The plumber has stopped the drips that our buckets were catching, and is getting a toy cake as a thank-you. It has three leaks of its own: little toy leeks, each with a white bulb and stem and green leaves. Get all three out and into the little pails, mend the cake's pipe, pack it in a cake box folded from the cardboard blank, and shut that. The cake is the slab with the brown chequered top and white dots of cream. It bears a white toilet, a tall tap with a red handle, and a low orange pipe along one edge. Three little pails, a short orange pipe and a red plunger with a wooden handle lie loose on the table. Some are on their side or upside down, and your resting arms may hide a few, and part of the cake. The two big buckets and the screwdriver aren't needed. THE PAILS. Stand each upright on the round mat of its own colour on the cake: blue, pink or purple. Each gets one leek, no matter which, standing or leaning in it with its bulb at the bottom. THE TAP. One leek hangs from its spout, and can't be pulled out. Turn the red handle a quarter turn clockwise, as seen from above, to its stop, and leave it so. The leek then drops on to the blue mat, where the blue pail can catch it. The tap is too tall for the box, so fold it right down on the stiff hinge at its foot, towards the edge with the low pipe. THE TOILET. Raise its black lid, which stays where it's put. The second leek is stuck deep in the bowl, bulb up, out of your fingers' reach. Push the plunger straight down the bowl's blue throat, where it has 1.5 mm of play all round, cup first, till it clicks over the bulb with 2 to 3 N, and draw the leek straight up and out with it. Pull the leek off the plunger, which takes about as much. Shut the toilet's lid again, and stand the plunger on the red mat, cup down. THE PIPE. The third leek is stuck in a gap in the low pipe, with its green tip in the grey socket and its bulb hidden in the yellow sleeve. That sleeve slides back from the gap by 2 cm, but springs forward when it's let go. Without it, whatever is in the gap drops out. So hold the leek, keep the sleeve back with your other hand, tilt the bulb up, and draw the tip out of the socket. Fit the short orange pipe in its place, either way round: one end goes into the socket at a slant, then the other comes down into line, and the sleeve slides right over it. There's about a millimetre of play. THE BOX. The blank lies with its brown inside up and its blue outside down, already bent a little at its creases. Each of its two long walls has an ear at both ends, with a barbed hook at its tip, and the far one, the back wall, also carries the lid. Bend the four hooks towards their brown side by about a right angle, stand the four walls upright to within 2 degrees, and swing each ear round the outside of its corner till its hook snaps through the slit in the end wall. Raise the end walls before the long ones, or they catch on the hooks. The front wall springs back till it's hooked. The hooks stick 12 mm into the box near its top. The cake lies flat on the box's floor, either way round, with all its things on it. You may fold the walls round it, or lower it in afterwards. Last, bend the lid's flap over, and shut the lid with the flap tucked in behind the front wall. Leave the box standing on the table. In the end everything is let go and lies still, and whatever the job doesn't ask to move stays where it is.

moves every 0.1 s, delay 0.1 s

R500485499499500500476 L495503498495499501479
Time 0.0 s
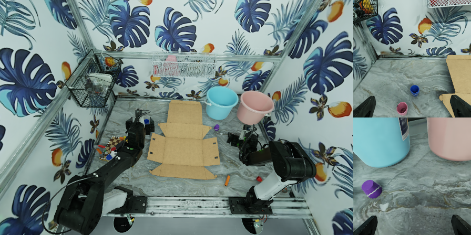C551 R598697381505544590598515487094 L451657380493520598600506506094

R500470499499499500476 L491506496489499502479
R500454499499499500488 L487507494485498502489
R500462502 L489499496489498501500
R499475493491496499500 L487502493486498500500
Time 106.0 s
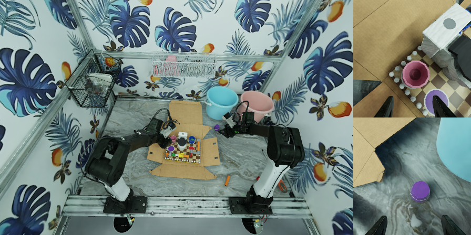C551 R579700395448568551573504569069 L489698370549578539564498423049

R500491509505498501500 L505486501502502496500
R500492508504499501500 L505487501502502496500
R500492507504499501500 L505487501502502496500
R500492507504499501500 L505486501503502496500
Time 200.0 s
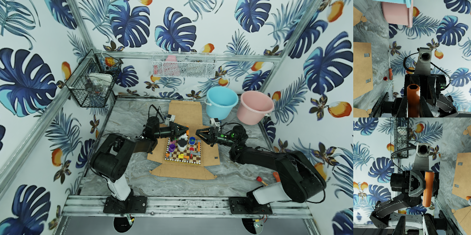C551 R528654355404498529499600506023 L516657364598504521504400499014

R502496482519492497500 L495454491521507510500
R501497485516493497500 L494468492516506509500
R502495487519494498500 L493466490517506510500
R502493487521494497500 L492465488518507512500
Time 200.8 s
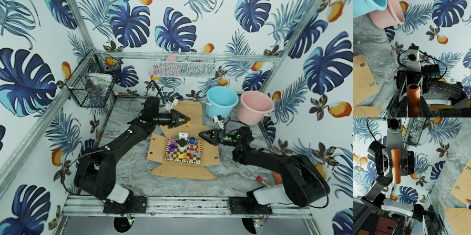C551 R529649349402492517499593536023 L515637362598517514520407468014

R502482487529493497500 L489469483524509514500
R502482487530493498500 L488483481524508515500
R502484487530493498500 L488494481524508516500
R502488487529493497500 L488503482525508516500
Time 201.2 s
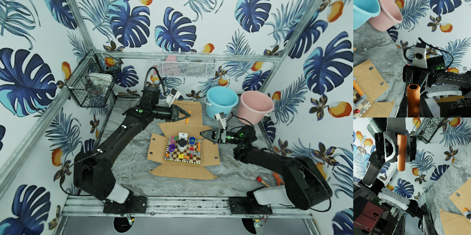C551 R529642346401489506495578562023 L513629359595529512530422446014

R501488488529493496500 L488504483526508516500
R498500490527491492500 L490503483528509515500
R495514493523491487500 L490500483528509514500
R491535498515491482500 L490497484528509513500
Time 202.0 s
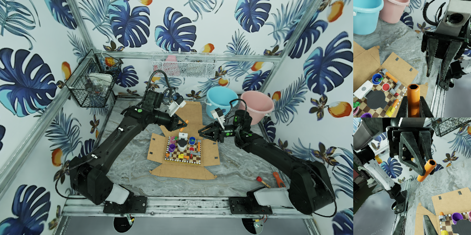C551 R525644346401509491496545589023 L510637353585550514538460416014

R491566496494494478500 L492494491520506509500
R492564495495494478500 L492495490520506509500
R493561494496494477500 L491497490521506510500
R492554495497495479500 L492497490519506509500
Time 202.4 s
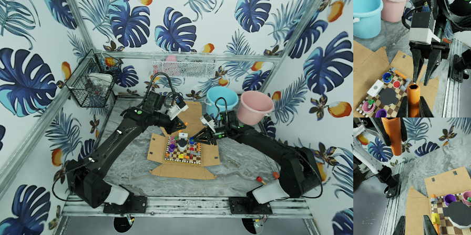C551 R521660348405529486501546589023 L509638352581556518536478409014

R493554496497495479500 L491499489519506509500
R493556497497495478500 L491501490519506510500
R493552498496495480500 L491502491518505509500
R493553497496495479500 L491503491519505509500
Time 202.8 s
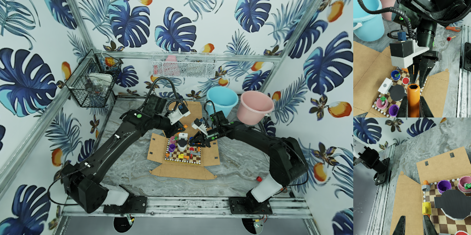C551 R517673349413547483506544590023 L508640350576561523531496405014

R494554497496494478500 L491505492520505510500
R495550496496495480500 L492503493519505508500
R499538494496496485500 L493509495522506509500
R504525490495498490500 L493517496525506510500
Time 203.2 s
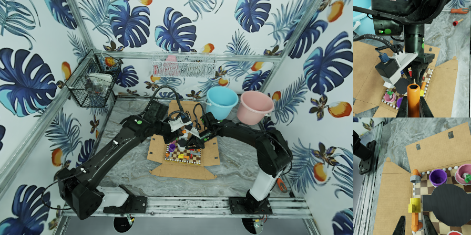C551 R514684351423561480510541591023 L506645346570566527526513404014

R505515491495498494500 L493526496526507510500
R503512491495498496500 L494527498526507509500
R502511490495498497500 L496520503524505506500
R502512489494498497500 L498518504523505505500
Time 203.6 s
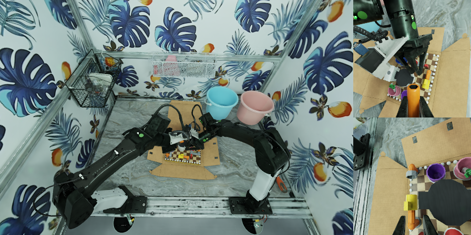C551 R515685351425563481511540591023 L503659343563571532516529406014

R502512489494498497500 L500518505523505504500
R502512489494498497500 L499522504523505504500
R502512489494498497500 L499523504523505504500
R502511489494498497500 L500522504524505503500
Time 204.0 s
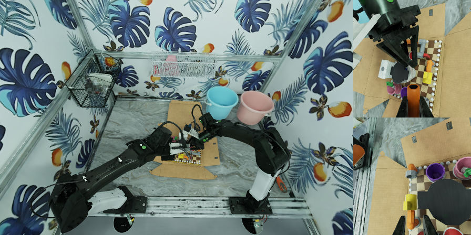C551 R515685351425564482511540591023 L501675340557572539504546411014

R502511489494498497500 L502517506523504502500
R502510490494498498500 L504505508520503500500
R501509491495498498500 L505499509518502499500
R501509492495499498500 L506497509516502498500
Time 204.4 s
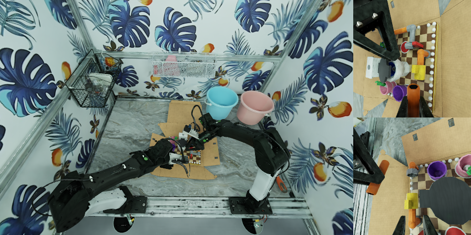C551 R515686350426564480511541591023 L500684339554571546496557418014

R501508492495499499500 L504502506514502499500
R501508493496499499500 L503503505512502500500
R501508493496499499500 L503501505510501499500
R501508493496499499500 L504498505509501499500
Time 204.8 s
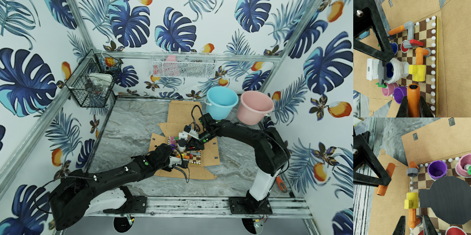C551 R515686350426564480511541591023 L500688339554567551492564423014

R501508493496499499500 L504497505508501498500
R501508493496499499500 L504498504507501498500
R501508493496499499500 L503499503507501499500
R501507493496499499500 L504499503507501499500
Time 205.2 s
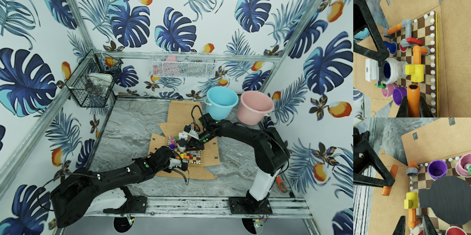C551 R515687350426564480511541590023 L500691339553566553490567427014

R501505493497499499500 L504496503506501498500
R501503494 L503494504505500498500
R501502495 L503491504504500497500
R501502496 L503491503503500497500
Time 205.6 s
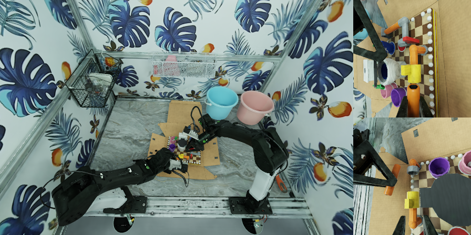C551 R515688349427565478511542590023 L500692340553565555489569429014

R501501496 L503493502503500498500
R500501497 L503493502503500498500
R500501497 L503493502503500498500
R500501498 L503493502502500498500
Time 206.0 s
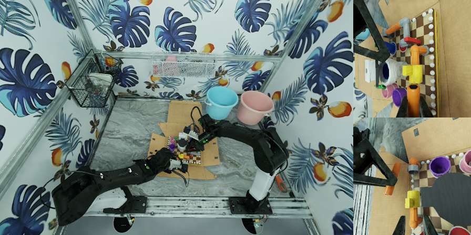C551 R515688349427565478511543590023 L500692340553564555489570429014

R500501498 L502493502
R500501498 L502493502
R500501498 L502494502
R501501498 L502494502
R501501498 L503494502
R501501498 L503493502502500498500
L503493502
R500500498 L502493502502500498500
L502493502502500498500
L502493502502500498500
L502493502502500498500
L503493502502500498500
L502493502502500498500
L502493502502500498500
L502493502
L502493502502500498500
L502493502
L502494502
L502495502
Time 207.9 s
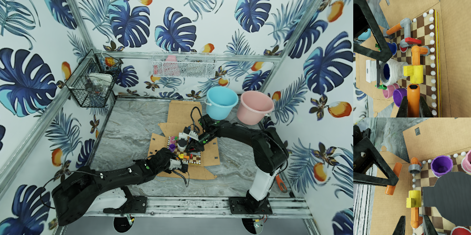C551 R515688348427565477511544589023 L500691340553564555489570430014

L501497501
L501498501
L501498501
L501498501
R496505497
R492509494500501501500
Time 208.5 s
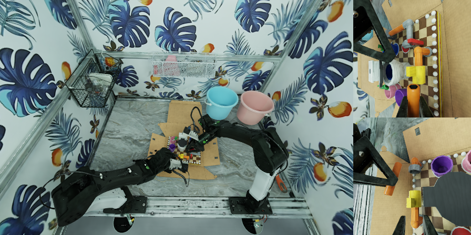C551 R515688348427565477511544589023 L501691340554563556490571430014

R490511493501501502500 L501498501
R489508496502502502500 L501498501
R490503502504503503500
R490500505504503503500
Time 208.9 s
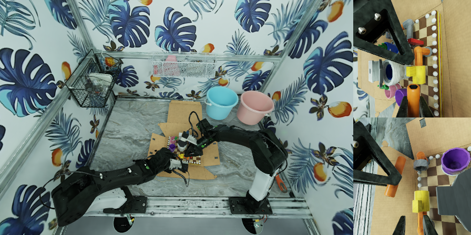C551 R513693343427564475510546588023 L501691340554563556490571430014

R491500507504502502500
R491499507504502502500
R491501506504502501500
R493503506503502501500
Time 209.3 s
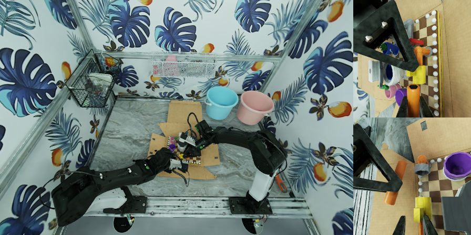C551 R511693343426563477510545589023 L501691340554563556490571430014

R495503505
R497503505
R499502505
R499502505
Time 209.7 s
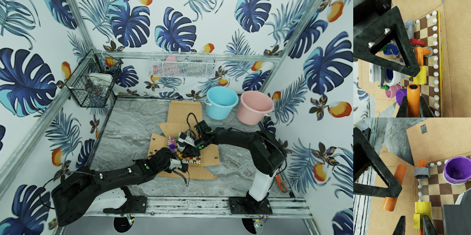C551 R510694343425562477510544589023 L501690340554563556490571430014

R499502504
R499502504
R499502504
R499502504
R499502504
R500502504
R501502504
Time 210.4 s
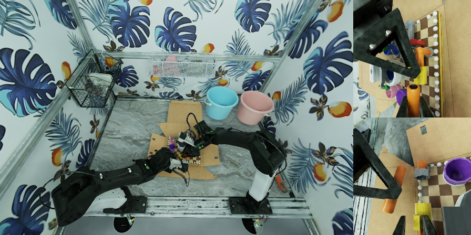C551 R509694344425562478510544589023 L501690340554563556490571430014

R501502503
R501502503
R501502503
R501502503
R501501502
R501501502
R501501502
R501500502
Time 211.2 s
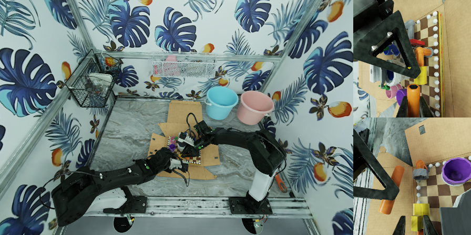C551 R509694344425563479511543590023 L501690340554563556490571430014

R501500502
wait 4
R501500501500500500495
R501500501500500500495
R501500501500500500494
R501500501500500500494
R501499501500500500494
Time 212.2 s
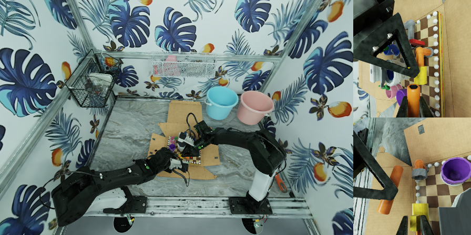C551 R509694344425563479511543590016 L501690340554563556490571430014

R500499500500500500495
R500499499499500500495
R500499499499500500495
R501499500499500500495
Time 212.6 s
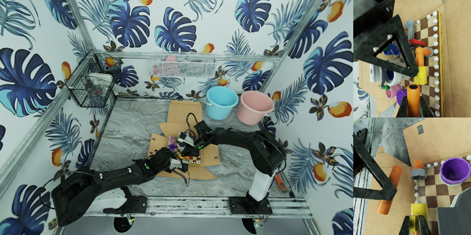C551 R509694345425563479511542590013 L501690340554563556490571430014

R500499500499500500507
hold
hold
hold
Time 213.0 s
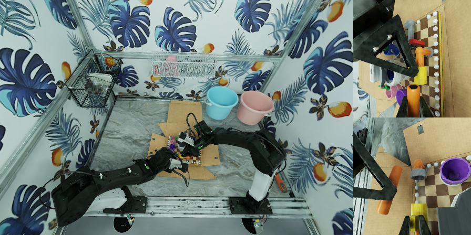C551 R509694345425563479511542590013 L501690340554563556490571430014

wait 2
R504499499
R507499498
R509499497
R511499496
R514500496
R515500496
R514500496
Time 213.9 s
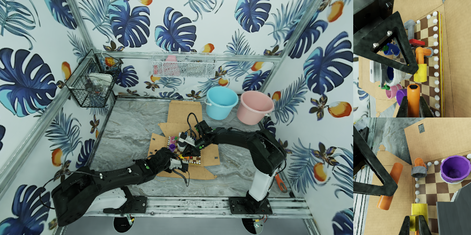C551 R511694344425562478509543590013 L501690340554563556490571430014

R511500496
R509500497
R508500497
R508500497
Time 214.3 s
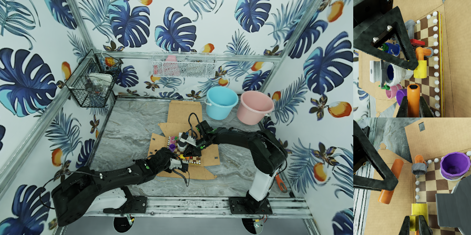C551 R512694344425562478509543590013 L501690340554563556490571430014

R508500497
R508500497
R508500497
R506500497
R503499498
hold
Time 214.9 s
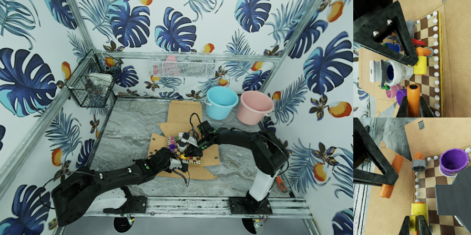C551 R514694344425562478510543590013 L501690340554563556490571430014

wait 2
R500499499 L502505502500501499500
R500500500 L505511504501502498500
L505511503
L504514501
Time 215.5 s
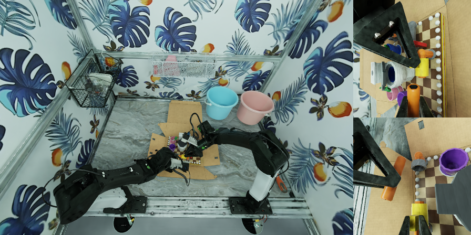C551 R514694344425562478510543590013 L503691342555561557490572431014

L503513501500503499500
L502515501500503499500
L500514499
L500513498
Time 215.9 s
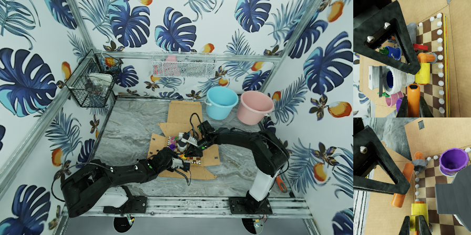C551 R514694344425562478510543590013 L504693343556560557491573432014

L501512498500503499500
L501515499
L500517499499503500500
L499513498
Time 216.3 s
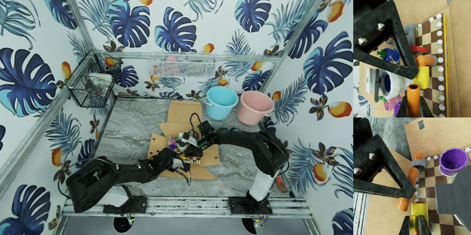C551 R514694344425562479510543590013 L506696344558559557491574433014

L498510497
L497508496
L496509496
L495511495498502502500
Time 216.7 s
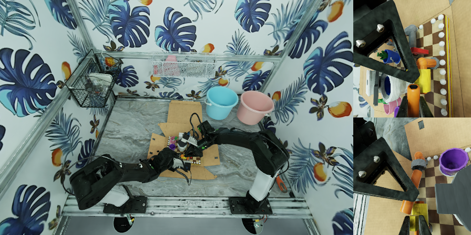C551 R514694344425563479510543590013 L506695345559557557492575434014

L494512495498502502500
L494512495498502502500
L494512495497501502500
L494512495497501502500
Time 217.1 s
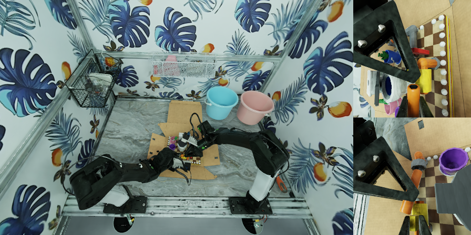C551 R514694344425563479510543590013 L506695345559557557492575434014

L495512495497501502500
L495512495497501502500
L495512495497501502500
L495511495497501502500
L495511495497501502500
L495509495498501502500
L495509496
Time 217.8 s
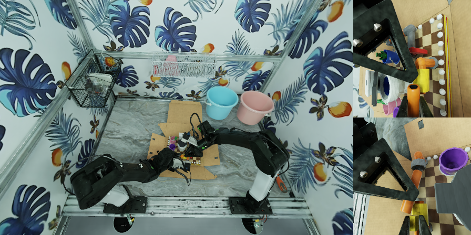C551 R514694344425563479510543590013 L506696344559557557491575434014

L495509496
L495508496
L496508496
L495508496
L496508496
L496508496
L496508496
L496508496
L496508496
L497506497
L498504498
L499502499
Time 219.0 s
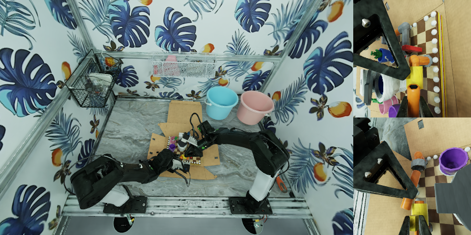C551 R514694344425563479510543590013 L505698343559559556490574433014

hold
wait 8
L498501502
L497501503
L495502503499500500500
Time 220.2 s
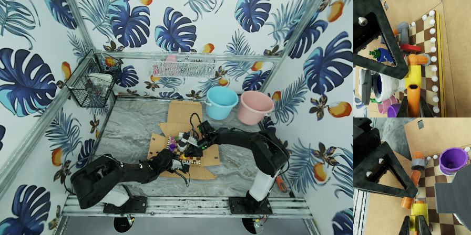C551 R514694344425563479510543590013 L505698343558559556490573433014

L495501502
L493501502
L492501502
L492501502
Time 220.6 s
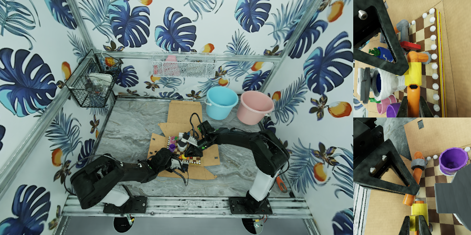C551 R514694344425563479510543590013 L504699344560559554490573432014

L494501502
L496499501
L498498500
L498498500
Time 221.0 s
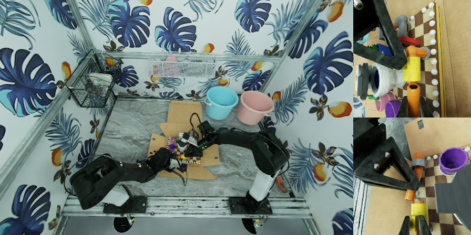C551 R514694344425563479510543590013 L502699344559559554490573432014

L498498500
L498498500
L499498500
L498498500
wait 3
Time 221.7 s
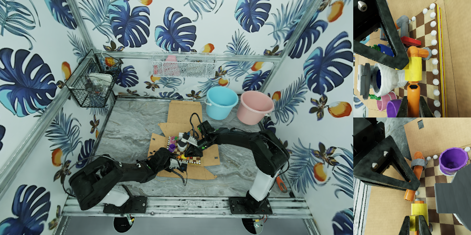C551 R514694344425563479510543590013 L502699344559559555490573432014

hold
L499501501500497502500
L499502502500495504500
L500502502501494505500
